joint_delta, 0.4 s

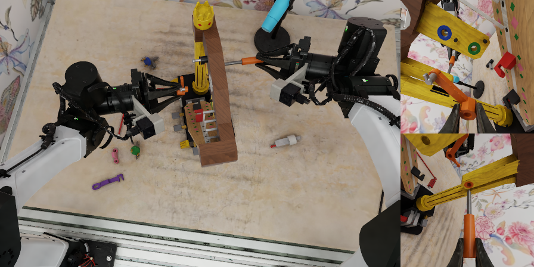R joints 7 117 94 -13 -70 -100, 474 -87 235, 17 96 -21, 44 11 89, 14. L joints -9 99 51 38 62 71, 391 87 208, 31 -95 -9, -46 -7 -88, 19. Camera 159 1 764, 25 4 -97, 13 -99 -1

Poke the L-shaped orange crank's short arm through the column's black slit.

R500500500500500500486 L472532559557502524481
